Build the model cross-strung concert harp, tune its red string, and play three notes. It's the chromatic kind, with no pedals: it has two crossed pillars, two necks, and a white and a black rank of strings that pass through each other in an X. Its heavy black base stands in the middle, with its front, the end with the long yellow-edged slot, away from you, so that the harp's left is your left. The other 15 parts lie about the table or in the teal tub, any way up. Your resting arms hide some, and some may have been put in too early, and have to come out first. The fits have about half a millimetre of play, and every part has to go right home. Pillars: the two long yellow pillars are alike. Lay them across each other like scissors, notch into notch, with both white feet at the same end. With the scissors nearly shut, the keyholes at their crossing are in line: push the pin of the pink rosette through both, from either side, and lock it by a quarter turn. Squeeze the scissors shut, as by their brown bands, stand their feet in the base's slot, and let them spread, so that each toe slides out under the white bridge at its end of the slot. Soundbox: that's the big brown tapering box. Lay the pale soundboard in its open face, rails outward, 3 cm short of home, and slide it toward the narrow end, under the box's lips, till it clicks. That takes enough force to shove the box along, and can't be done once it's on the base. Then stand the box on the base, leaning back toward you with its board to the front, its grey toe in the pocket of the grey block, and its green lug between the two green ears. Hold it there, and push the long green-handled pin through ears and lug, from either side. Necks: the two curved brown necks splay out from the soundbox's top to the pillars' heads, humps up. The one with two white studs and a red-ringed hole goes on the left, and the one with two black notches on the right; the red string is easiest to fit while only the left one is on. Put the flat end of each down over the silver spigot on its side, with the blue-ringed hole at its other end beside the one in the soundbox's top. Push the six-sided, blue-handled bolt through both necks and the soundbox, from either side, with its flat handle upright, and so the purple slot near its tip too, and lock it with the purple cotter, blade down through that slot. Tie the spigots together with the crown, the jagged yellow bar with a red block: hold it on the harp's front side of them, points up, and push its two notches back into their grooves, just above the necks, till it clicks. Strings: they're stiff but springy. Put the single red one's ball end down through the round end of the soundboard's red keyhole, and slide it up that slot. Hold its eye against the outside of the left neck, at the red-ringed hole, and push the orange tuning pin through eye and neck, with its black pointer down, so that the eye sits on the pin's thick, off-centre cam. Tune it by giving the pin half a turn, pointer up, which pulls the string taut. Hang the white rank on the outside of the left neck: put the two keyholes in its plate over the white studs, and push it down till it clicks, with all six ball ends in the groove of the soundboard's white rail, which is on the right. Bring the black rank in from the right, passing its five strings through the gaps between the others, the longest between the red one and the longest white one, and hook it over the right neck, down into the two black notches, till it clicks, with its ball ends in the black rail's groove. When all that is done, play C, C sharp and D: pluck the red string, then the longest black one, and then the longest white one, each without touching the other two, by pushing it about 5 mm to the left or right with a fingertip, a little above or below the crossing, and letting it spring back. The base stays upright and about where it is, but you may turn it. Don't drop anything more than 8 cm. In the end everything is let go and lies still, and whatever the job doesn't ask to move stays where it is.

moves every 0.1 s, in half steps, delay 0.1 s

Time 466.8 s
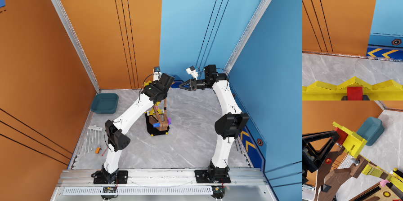C550 R545634390405527513529575559038 L506630398489542590599500512016

hold
hold
hold
hold
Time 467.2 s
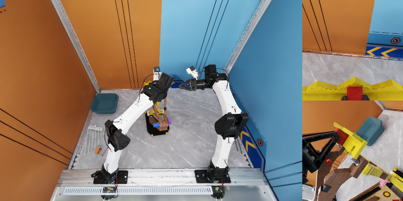C550 R545634390405527513529575559038 L506630398491544590599500511016

hold
hold
L499504498500498500490
L499510498499496498490
L499510498
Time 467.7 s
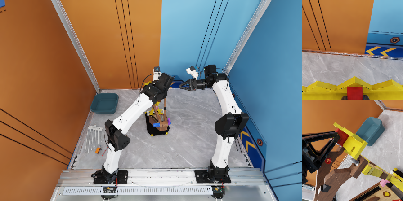C550 R545634390405527513529575559038 L506630398491544589599499510016

L499514498
L501518496
L501522496497498503490
L501518496
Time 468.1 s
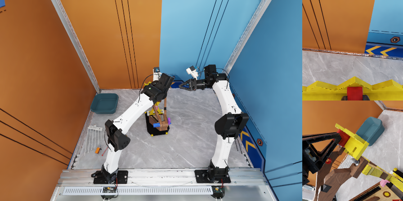C550 R545634390405527513529575559038 L506631398491544589599498511016

L499508496
L500512494
L500506494
L498498494
